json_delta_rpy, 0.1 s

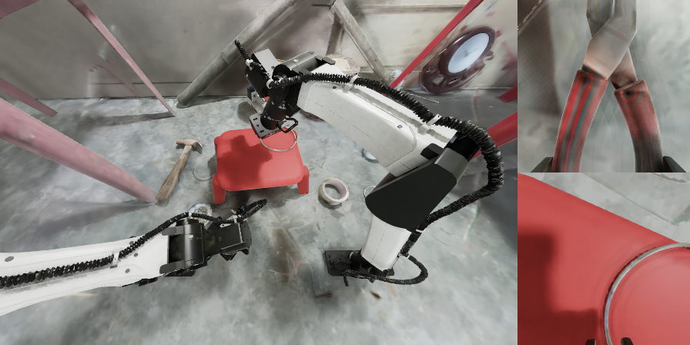R 387 -9 195, 34 21 -92, 50 -87 -1, 16. L 84 99 34, 22 -15 -96, -62 -78 -2, 64. Camera 41 5 564, 47 0 -88, 0 -100 -1

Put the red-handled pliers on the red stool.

{"right": {"position": {"x": -9.1, "y": -20.1, "z": -3.7}, "rotation": {"roll": -0.4, "pitch": 0.5, "yaw": -0.9}, "grip": 0.34}, "left": {"position": {"x": -3.6, "y": 1.8, "z": 22.6}, "rotation": {"roll": -0.3, "pitch": -0.1, "yaw": 1.1}, "grip": 0.24}}
